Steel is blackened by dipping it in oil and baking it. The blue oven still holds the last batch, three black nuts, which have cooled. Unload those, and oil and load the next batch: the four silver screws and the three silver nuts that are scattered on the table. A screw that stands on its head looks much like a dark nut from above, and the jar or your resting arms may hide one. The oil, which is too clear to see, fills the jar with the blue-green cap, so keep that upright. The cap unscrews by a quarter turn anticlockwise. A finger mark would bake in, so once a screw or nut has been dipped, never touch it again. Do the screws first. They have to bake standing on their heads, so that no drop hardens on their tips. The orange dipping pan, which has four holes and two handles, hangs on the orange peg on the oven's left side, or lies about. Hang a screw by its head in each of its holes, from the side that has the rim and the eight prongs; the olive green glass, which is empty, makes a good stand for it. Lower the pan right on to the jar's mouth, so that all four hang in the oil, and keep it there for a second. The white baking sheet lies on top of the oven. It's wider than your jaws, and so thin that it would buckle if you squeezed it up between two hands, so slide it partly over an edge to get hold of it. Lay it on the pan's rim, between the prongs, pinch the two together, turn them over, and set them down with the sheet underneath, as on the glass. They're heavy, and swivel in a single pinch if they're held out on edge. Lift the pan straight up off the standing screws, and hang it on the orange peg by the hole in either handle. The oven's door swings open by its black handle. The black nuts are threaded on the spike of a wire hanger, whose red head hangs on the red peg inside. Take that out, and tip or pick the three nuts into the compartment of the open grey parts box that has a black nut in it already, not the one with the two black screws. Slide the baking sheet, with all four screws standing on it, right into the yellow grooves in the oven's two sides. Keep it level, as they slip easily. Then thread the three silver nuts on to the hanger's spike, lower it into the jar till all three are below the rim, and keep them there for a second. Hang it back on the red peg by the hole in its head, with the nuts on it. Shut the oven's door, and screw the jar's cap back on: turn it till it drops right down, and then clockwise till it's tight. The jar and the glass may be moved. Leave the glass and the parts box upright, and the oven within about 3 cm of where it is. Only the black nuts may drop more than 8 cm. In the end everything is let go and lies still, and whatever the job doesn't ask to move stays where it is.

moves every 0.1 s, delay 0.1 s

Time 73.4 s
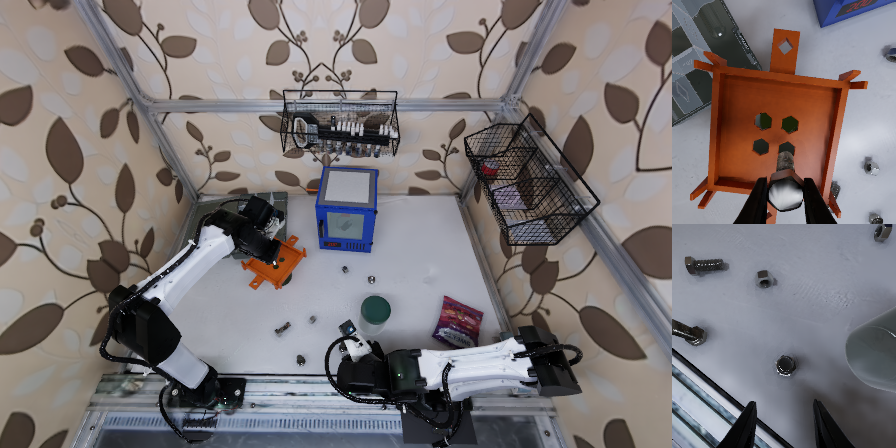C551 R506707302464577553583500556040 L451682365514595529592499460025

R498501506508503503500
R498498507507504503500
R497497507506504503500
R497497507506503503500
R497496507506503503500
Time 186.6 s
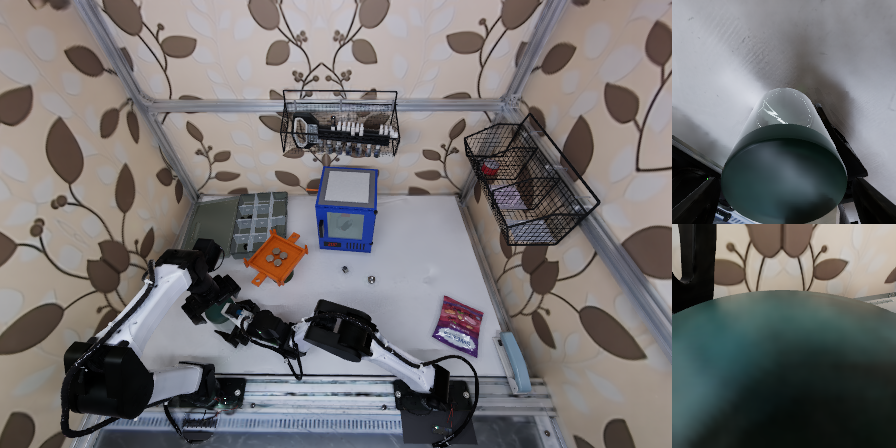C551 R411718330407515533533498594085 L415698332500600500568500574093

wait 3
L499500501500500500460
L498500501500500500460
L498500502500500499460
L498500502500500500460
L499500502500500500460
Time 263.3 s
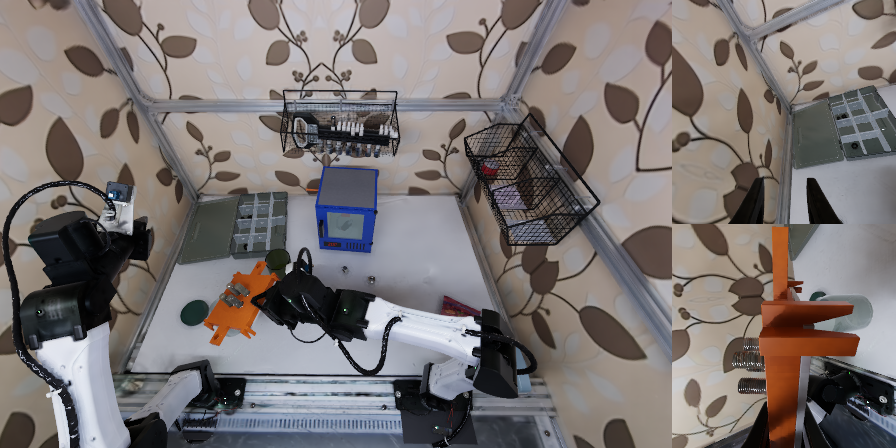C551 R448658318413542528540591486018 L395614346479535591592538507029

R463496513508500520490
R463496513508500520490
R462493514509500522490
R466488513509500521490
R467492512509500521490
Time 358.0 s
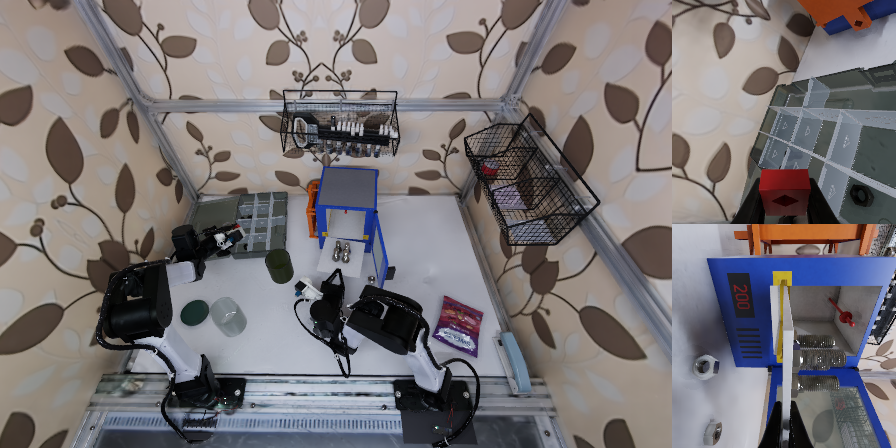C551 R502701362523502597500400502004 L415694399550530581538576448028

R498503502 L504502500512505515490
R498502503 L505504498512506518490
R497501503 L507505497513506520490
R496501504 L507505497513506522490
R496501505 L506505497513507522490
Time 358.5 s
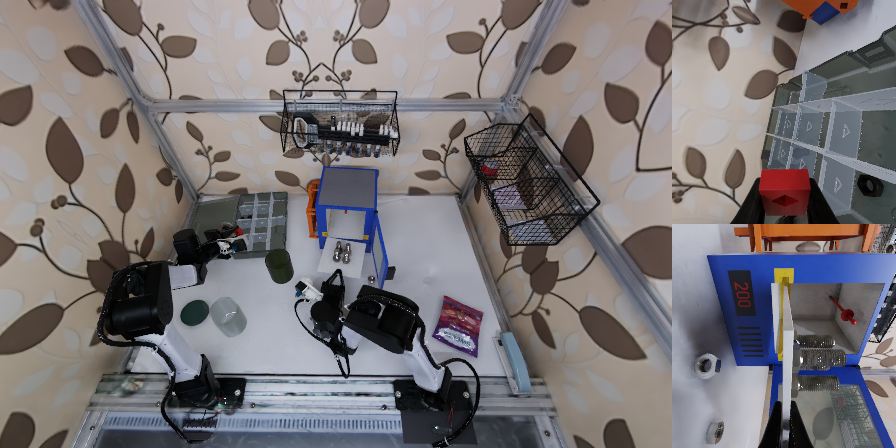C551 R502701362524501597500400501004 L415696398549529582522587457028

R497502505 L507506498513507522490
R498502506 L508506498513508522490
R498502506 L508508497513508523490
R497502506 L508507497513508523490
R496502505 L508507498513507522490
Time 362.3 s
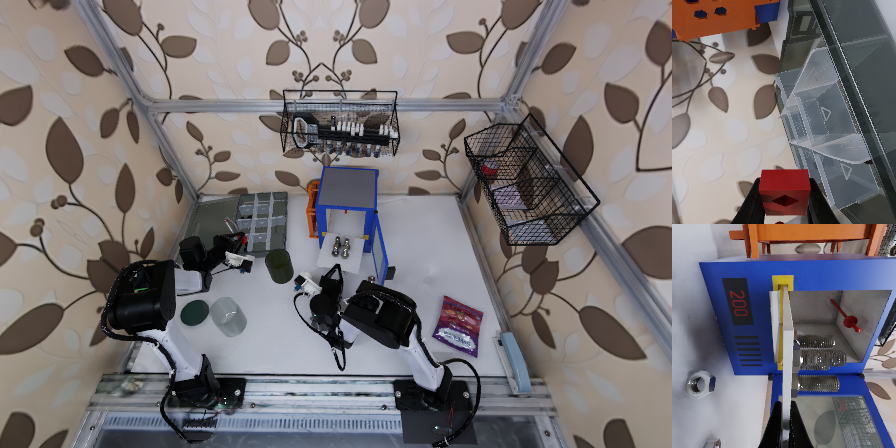C551 R501702367525501597501400501004 L417701396549529582472595484028

R498502502
R498502502
R499502502
R500502502
hold
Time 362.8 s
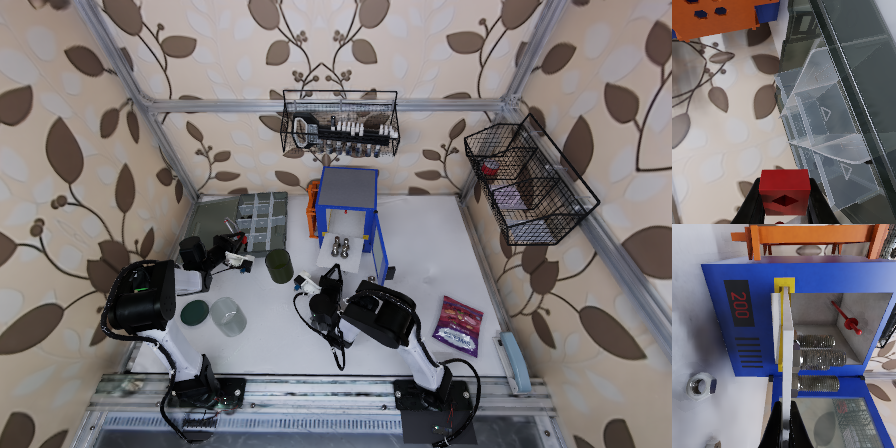C551 R501702367525501597500400501004 L417701396549529582472595484028

hold
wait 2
R499499501
hold
R499499503
R498499504
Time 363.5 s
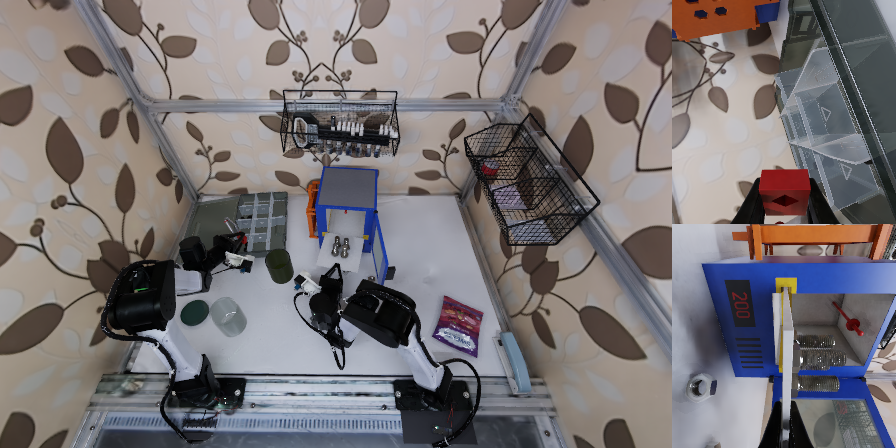C551 R501702367525501597500400501004 L417701396549529582472595484028

R498500506
R498500506
R499500506501498500498
R500500506501497500498
R502500507501496500498
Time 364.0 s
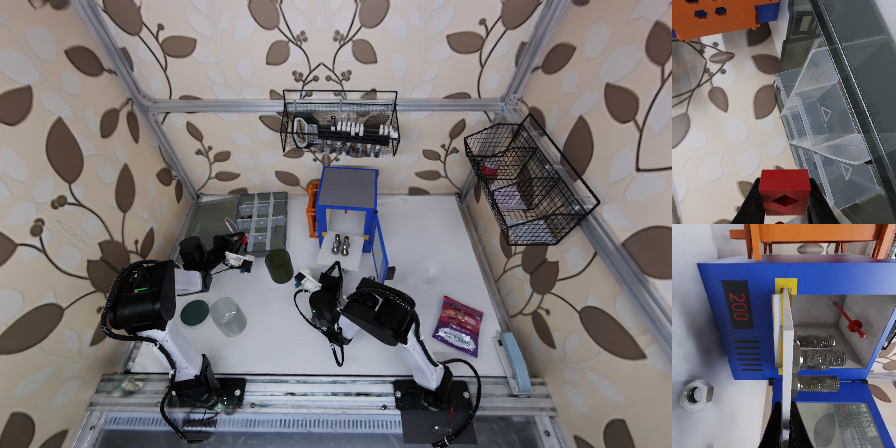C551 R501702370525501597500400501004 L417701396549529582472595484028

R503500507502495500498
R502500504502495500497
R503500503501495500497
R504500503501495501497
R503500502501495501497
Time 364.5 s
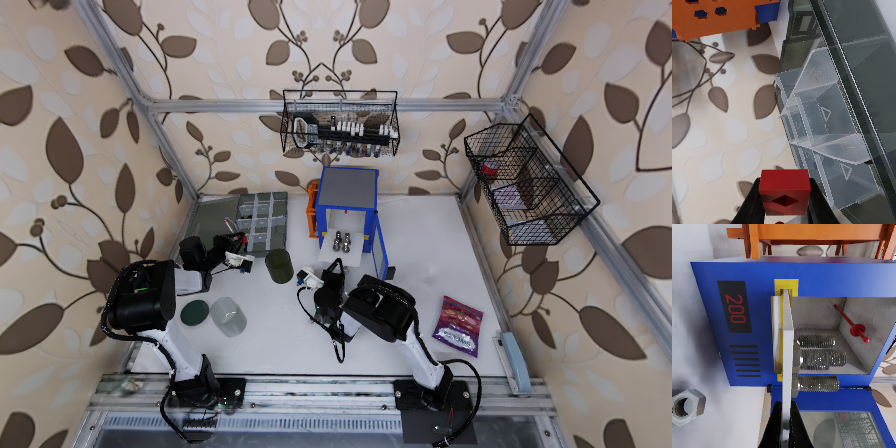C551 R502702373523500597499400501004 L417701396549529582472595484028

R502500500501496501497
R501500498501497501497
R501500497501497501497
R501500497501497501497
R501500497501497501497
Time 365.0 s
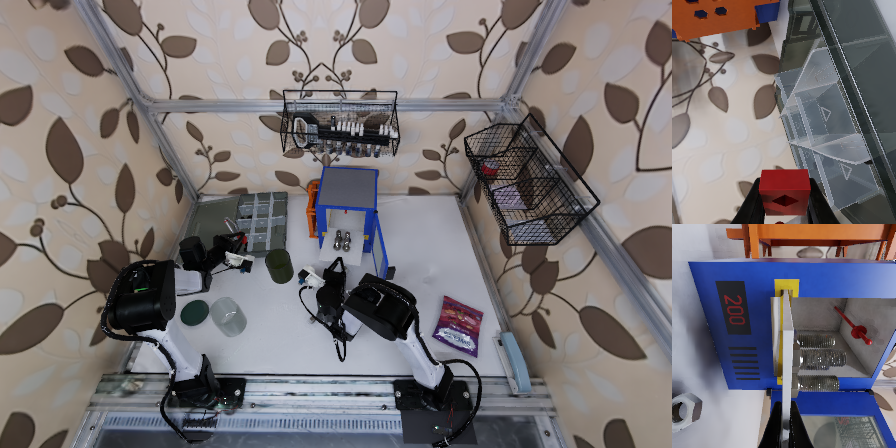C551 R503702374521500598499400500004 L417701396549529582472595484028

R500500498
hold
hold
hold
hold
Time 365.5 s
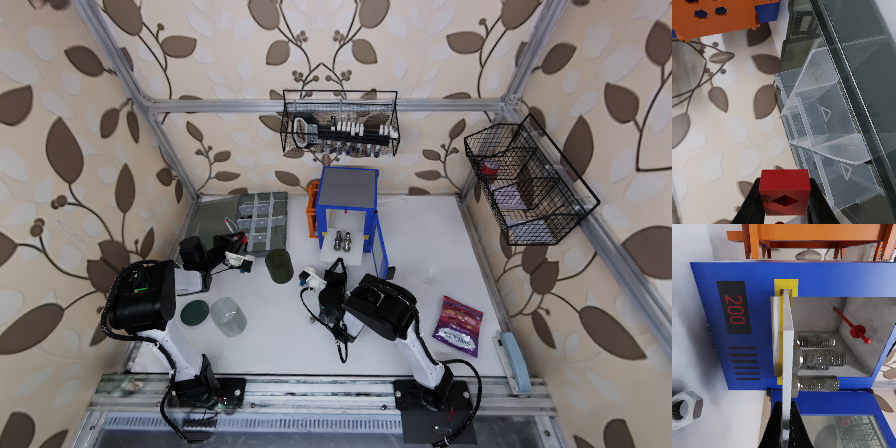C551 R503702373520499598499400500004 L417701396549529582472595484028

hold
R500500502
R501500503
R501500508
R502501513501499500497
R503501518
R504501522501499499498
R504501528
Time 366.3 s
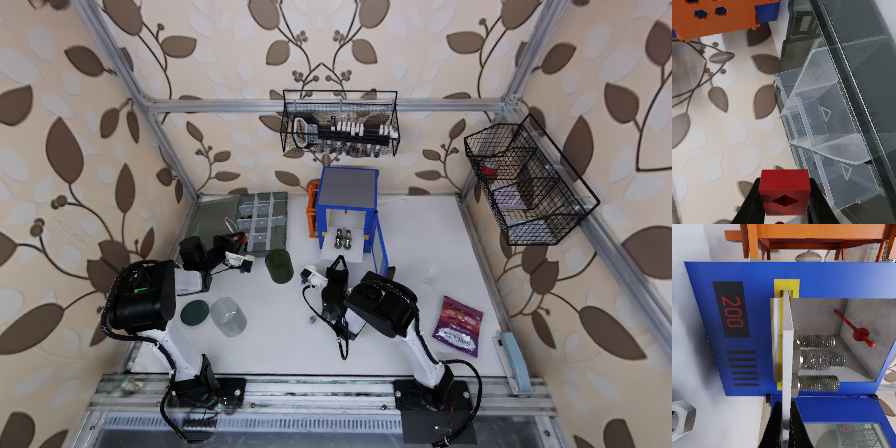C551 R504703377517499598499400499004 L417701396549529582472595484028

R504501531499501499497
R504501535498502499497
R503501536497502498497
R504502535498503498497
R504502533498503498497
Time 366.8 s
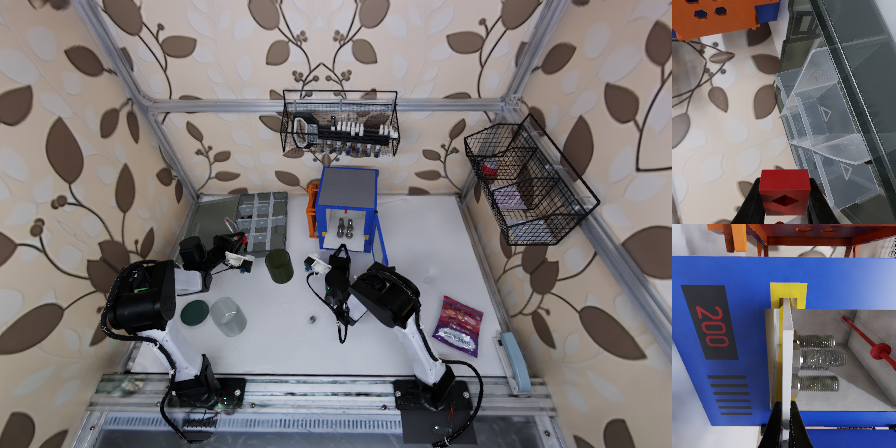C551 R506703388517499599498400499004 L417701396549529582472595484028

R503502522498503498497
R504502520498502498497
R504502519498502498497
R504502519498502498497
R504503517498503498497
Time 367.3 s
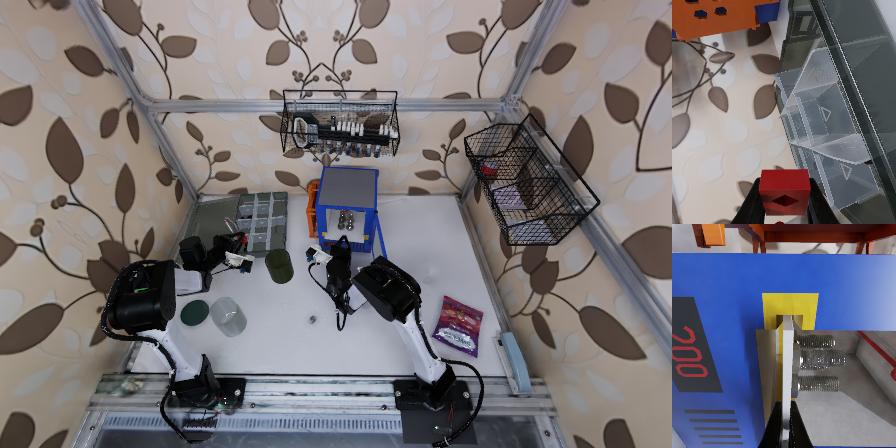C551 R507703396517500599499400500004 L417701396549529582472595484028

R504503515498503498497
R504503514498503498497
R504503513498503498497
R504503513498503498497
R504503513498503498497
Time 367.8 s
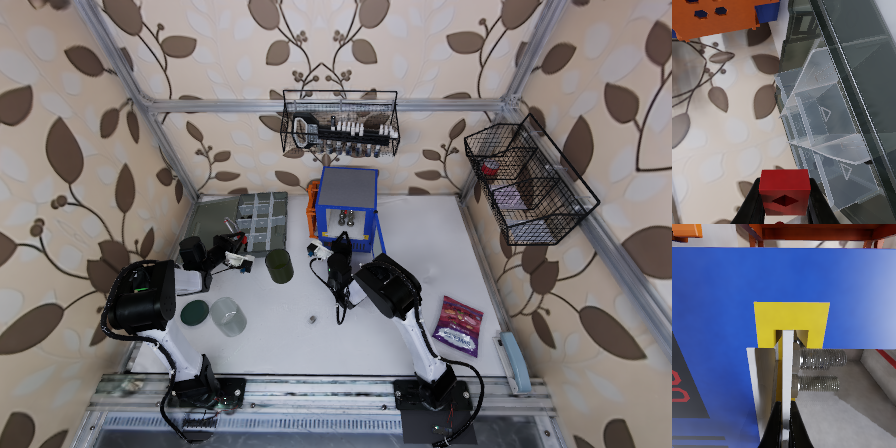C551 R507703401517500599499400500004 L417701396549529582472595484028

R504503513498503498497
R504503511498503498497
R504503508498503498497
R503503505498503498497
R503503505498503498497
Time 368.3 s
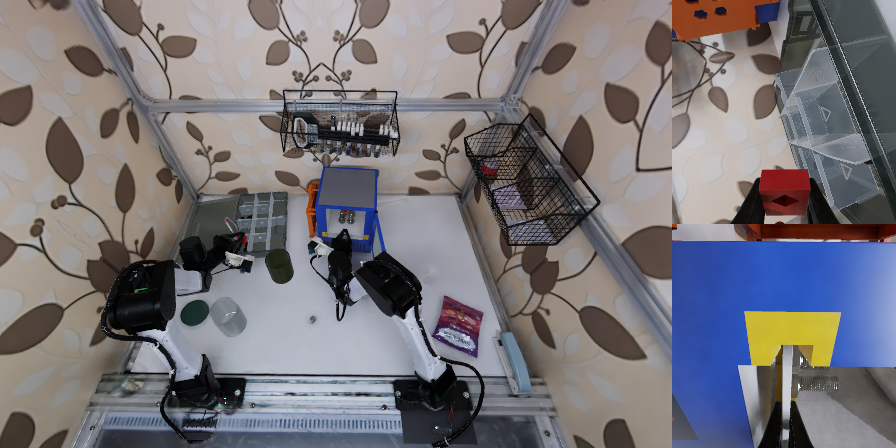C551 R508702403517500599499400500004 L417701396549529582472595484028

R503503505498503498497
R503503505498503498497
R503503504498503498497
R503503503499503498497
R503503503499503498497
R503503503499503498497
R503503503499503498497
R503503503499503498497
R503503503499503498497
R503503503499503498497
R503503503499503498497
R503503503499502498497
R503502502499502498540 L499497501499499499490
R502501502499502499540 L499494501498499497490
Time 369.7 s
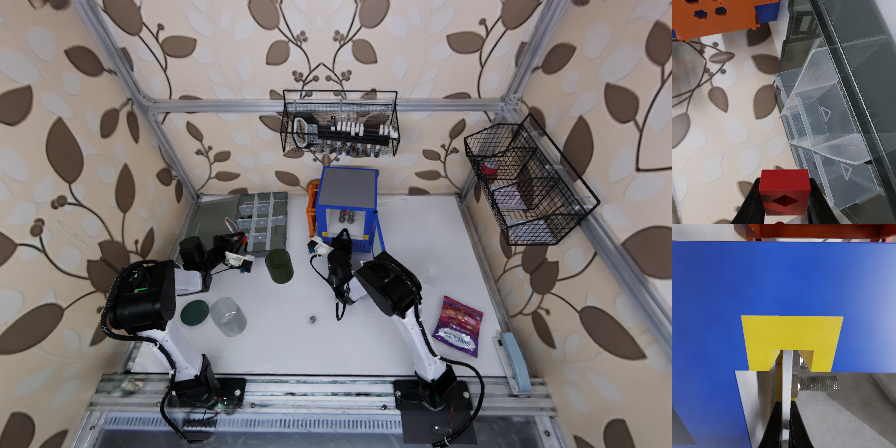C551 R508702403517500598499400500016 L417701396549529582472595484028

R502502501499501499529 L499486502496498493490
R503517496494500495500 L499478502494497490490
R502517496494499496500 L499468503492496486490
R502517496493499496500 L500463503491495483490
R502518493493499496500 L503465499488495481490
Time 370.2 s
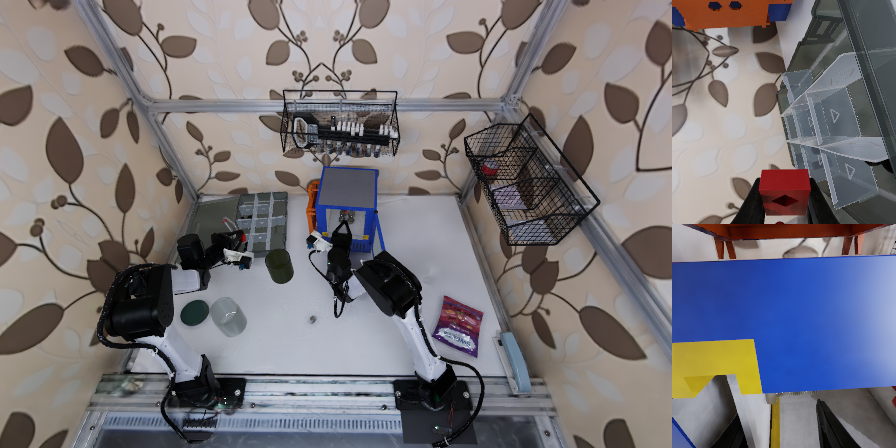C551 R507698404518495598502400495044 L417695396549529582484596476028

R501518491493499496500 L505470494484495479490
R501518486493499496500 L508474490482496478490
R500518481493499496500 L510475489481496477490
R501518475493500496500 L512476487480496476490
R500517471494500496500 L513475486479497476490
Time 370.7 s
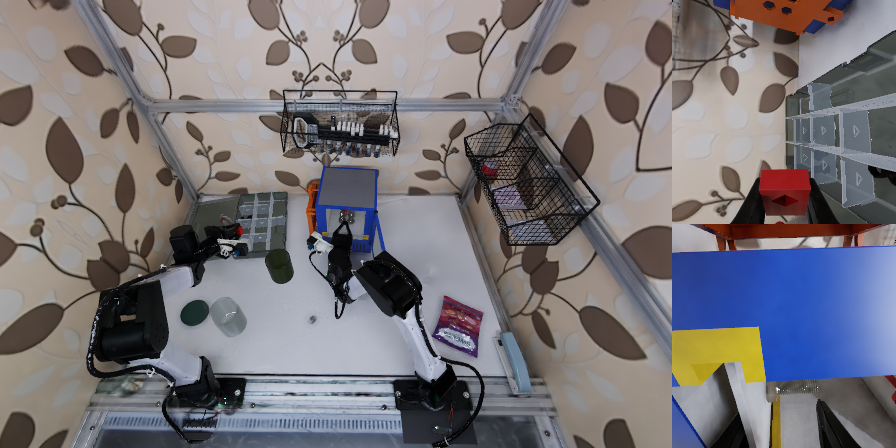C551 R507698403518495598502400495045 L419685393550531581506592461027

R501511467493501499500 L513474486480497475490
R503503465493503502500 L513473485480497475490
R508490465491505508500 L514473484480498475490
R511479466491507514500 L515472483480498475490
R515471468490509518500 L515471483480498475490
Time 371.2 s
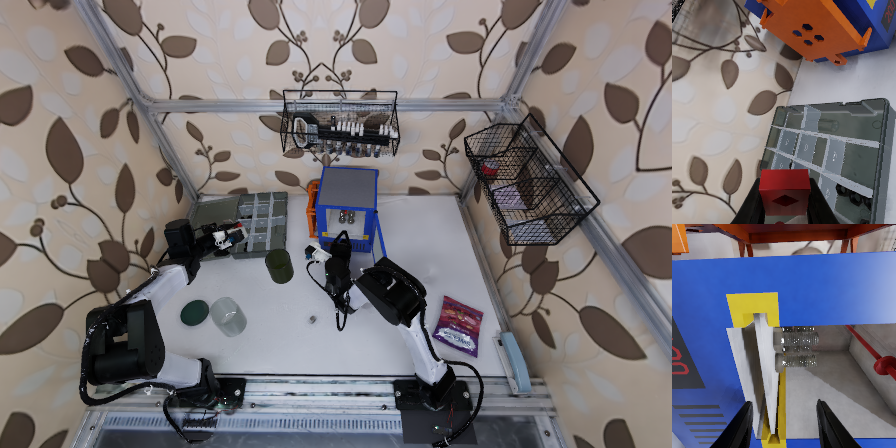C551 R507695392519502598508400500045 L424676388555535576535573441027

R518474469488509519500 L516471483480498475490
R519484469486509517500 L515471483480499475490
R519491469484509516500 L515471482481499475490
R517492470484509515500 L515470482481499475490
R517489469485509515500 L516469481481499475490
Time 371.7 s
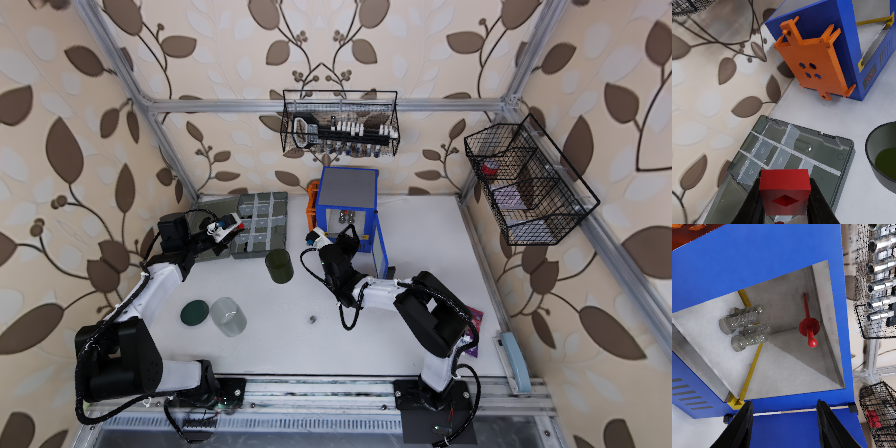C551 R510679384524516596536407506045 L428667382561535571556544430027

R519486467485509515500 L516469482481499475490
R521486466485510515500 L516470481481499476490
R523485464484510516500 L516474481481498476490
R523485462484510517500 L516476481482498476490
R523492460483509518500 L516478481482498475490
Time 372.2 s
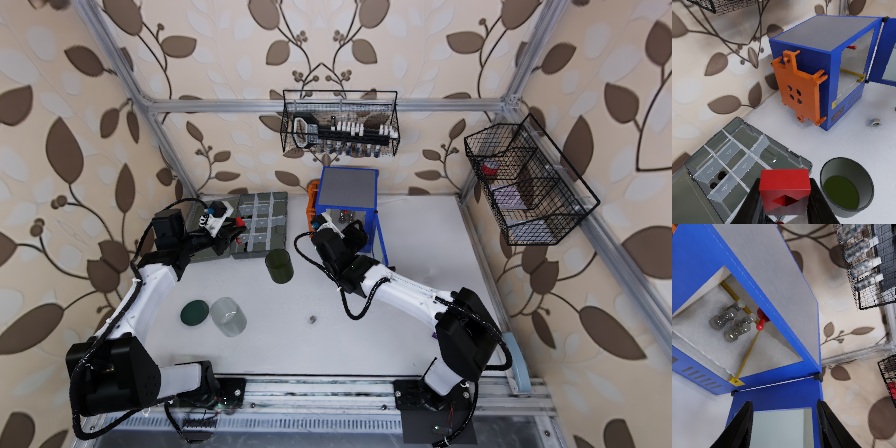C551 R512666378526531591559420510045 L432660377566534567567514427028

R523498458483509519500 L515479481482499475490
R524508457483509519500 L515482481482499475490
R523513457483509520500 L515485481481499476490
R522515458483509521500 L515487481481499476490
R521514459484509521500 L515488481481499476490
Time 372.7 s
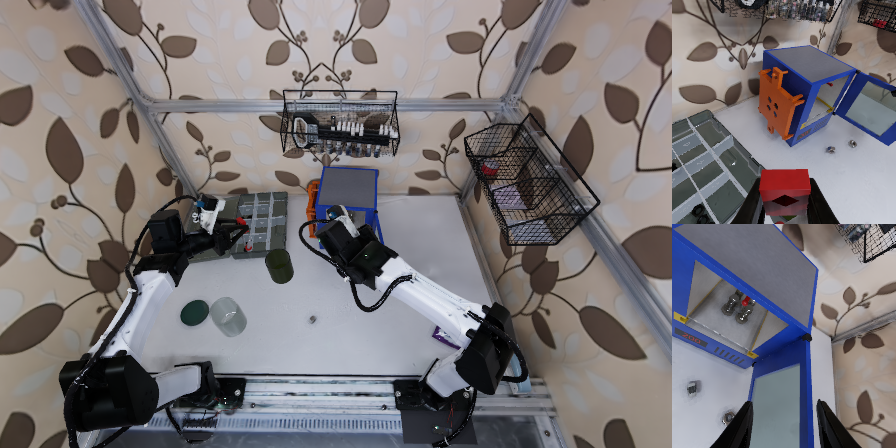C551 R517661367523550583581442513045 L436654372571528565570479432028

R522513460485510522500 L514489481481499476490
R522512460485510522500 L514487482482499476490
R522511461485510522500 L514484483483498476490
R522512462485510522500 L514484483484498476490
R520514464485510521500 L513483484484498476490
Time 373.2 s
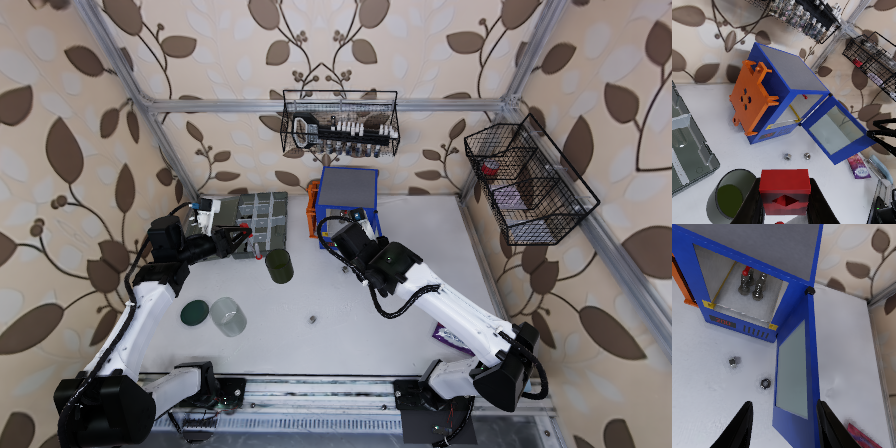C551 R521660356511566574596473510045 L440651366575523562562444445028

R519516466485509519500 L512483485484498476490
R516523474486507513500 L512483486484498477490
R513529481487505508500 L512483485484498477490
R510534490489503503500 L511484486485497478490
R507533495491501500500 L508485489487496481490
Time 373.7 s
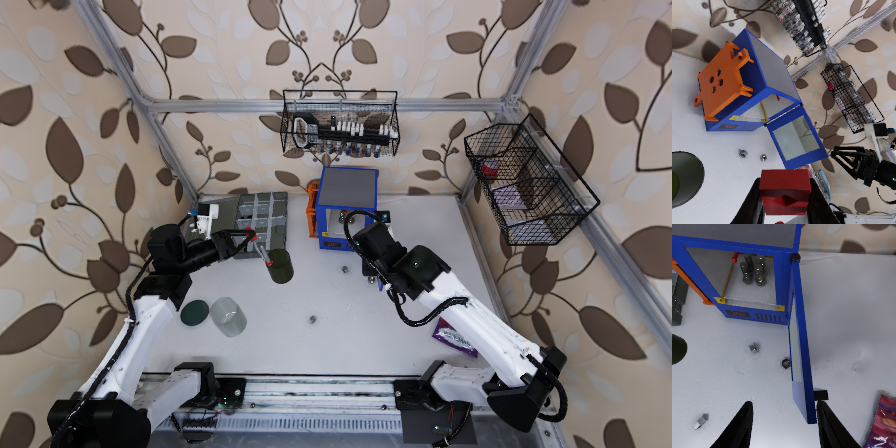C551 R525662350500575566600498502045 L446647359578514560542416465028

R505527499494500499500 L505487493489496484490
R504519498496500498500 L502490497493497489490
R504518498497499497500 L500493500497497494490
R504520498496499496500 L499495502500498497490
R505522498496499496500 L499495501
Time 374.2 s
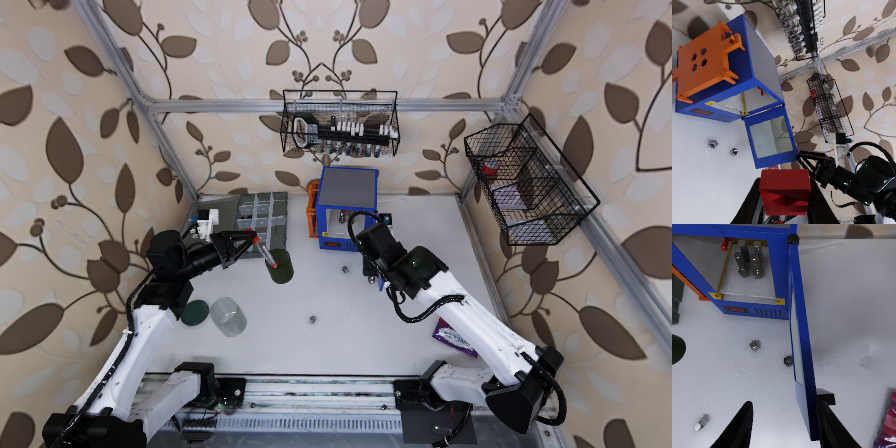C551 R525665352498575566600502500045 L447645357579511561530408477028

R506525498495499495500 L499495501503499500490
R506527498494499495500 L499496501503499500490
R507528495493499494500 L499496501503499501490
R507528492492499493500 L500497500
R507528490491499493500
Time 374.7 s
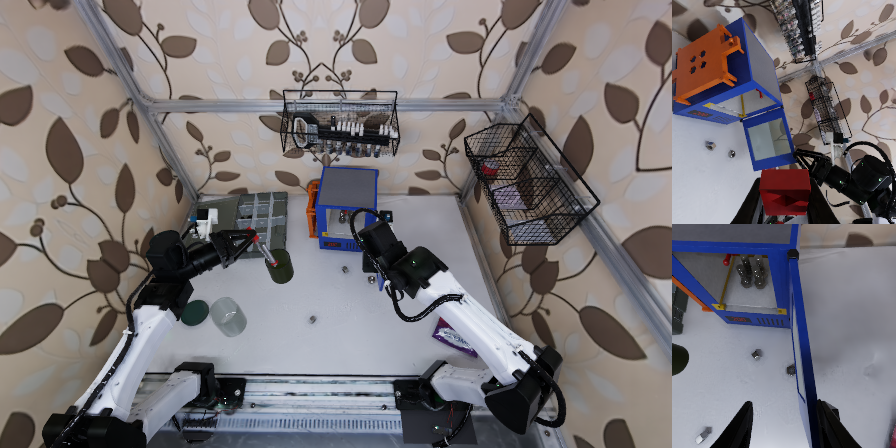C551 R525665355497573569600504500045 L447644357578509562530408476028

R507528489491499493500
R507528489491499493500
R507528489491499493500
R507527489491499493500
R507527488490499493500
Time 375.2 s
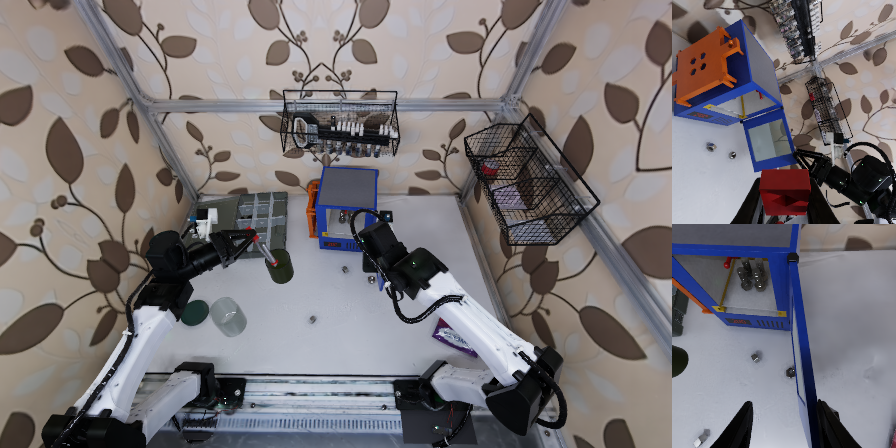C551 R525665355497572570600504500045 L447644357578509562531408475028

R506527488490499493500
R506527488490499493500
R506527488489499493500
R506527488489499493500
R506527488489499493500
R506527488489499493500
R500500500500500500500
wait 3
R500499500500500500510
R500498500500500500510
R502496498498499499506
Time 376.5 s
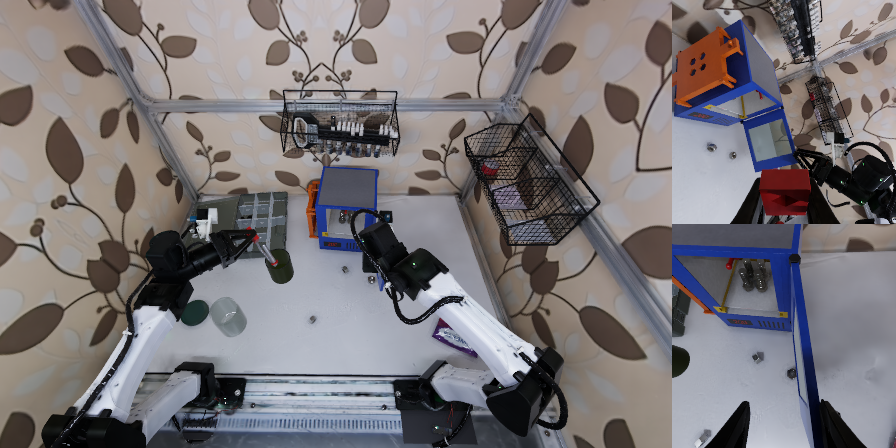C551 R525665355496571570600504501054 L447644357578509562531408475028

R505493497497498498500
R510492495495496496500
R514490494493495494500
R513489493494494495500
R511490493495493495500
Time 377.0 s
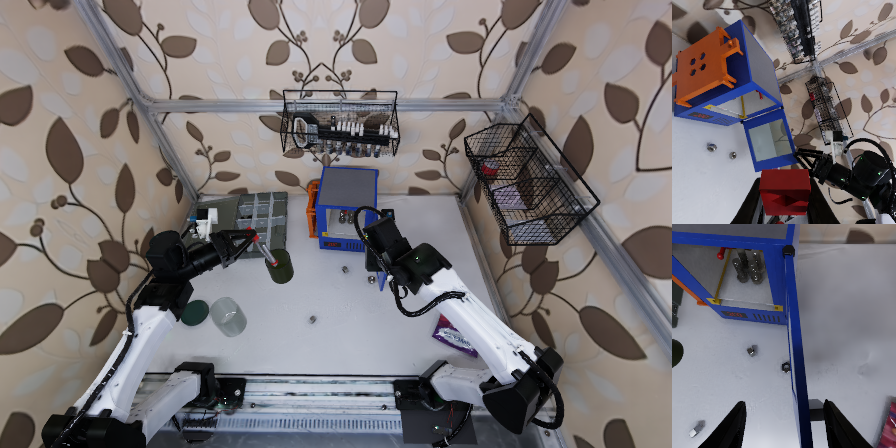C551 R528664355497576565600501503055 L447644357578509562531408475028

R507495493496494496500
R504496494498496497500
R501499496
R500501498
R501505499
